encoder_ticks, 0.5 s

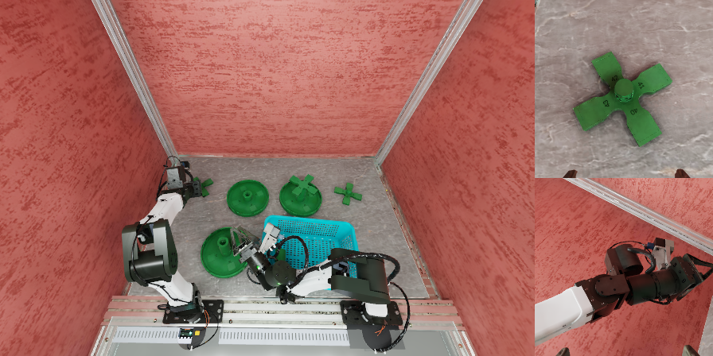R joints 81 112 51 84 40 51, 190 148 242, 76 59 28, 45 -17 -87, 67. L joints 10 95 63 -13 3 2, 451 382 126, 70 8 -70, 12 -99 0, 57. Camera -110 55 878, 63 0 -77, 0 -100 0
2966,3328,2625,3003,2504,2632,67,2159,3130,2769,1905,2081,2075,57

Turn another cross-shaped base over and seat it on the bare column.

2966,3328,2625,3004,2504,2632,67,2157,3315,2857,2017,2078,2075,58
